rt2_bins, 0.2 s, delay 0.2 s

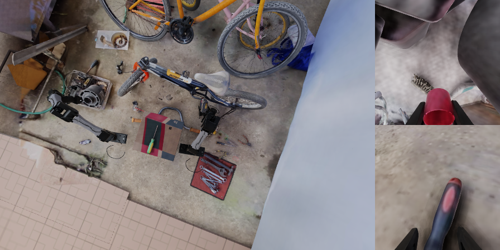R 402 -358 19, 69 40 -60, 39 -91 -16, 50. L 284 707 60, 33 -29 -90, -16 -96 25, 32. Camera 99 -269 1445, 8 1 -100, 17 -99 1

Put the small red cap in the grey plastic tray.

0 128 129 127 128 128 128 116 128 128 128 128 128 128 255
